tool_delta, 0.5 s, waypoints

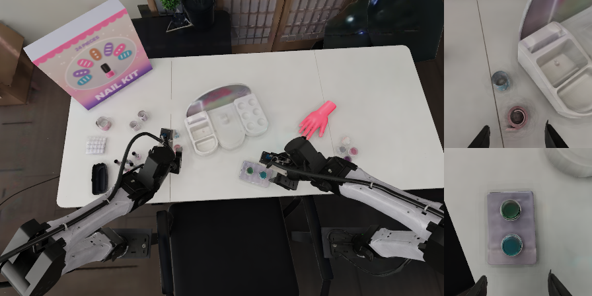R 165 824 179, -46 87 17, 34 -1 94, 54. L -174 814 260, 16 65 74, 98 1 -22, 47. Camera 898, -1 95 31, 100 1 0

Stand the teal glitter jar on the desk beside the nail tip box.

R499494503502501498499 L500500500500500500501
